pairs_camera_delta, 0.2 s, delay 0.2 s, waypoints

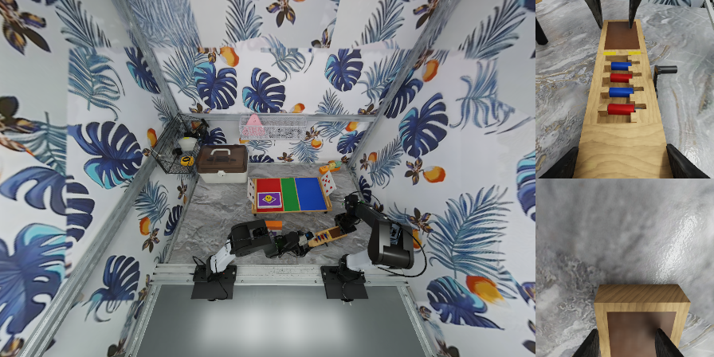R 404 283 888, -1 63 78, 29 75 -60, 44. L 222 344 859, 86 8 51, 29 74 -61, 64. Camera 899, 1 -63 -78

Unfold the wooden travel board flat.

R: position x=+3 y=+7 z=+7 rotation rx=+0.1 ry=+0.1 rz=-0.7 | L: position x=-3 y=-1 z=+3 rotation rx=+0.6 ry=-0.9 rz=-0.5 grip=+26
